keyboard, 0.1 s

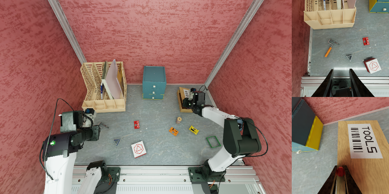R 317 701 520, -14 66 74, 97 24 -3, 15. L -263 565 223, 0 86 51, 100 0 0, 40. Camera 799, 1 78 63, 100 -1 0

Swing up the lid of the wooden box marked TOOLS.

R> d4 r6 j3 x5
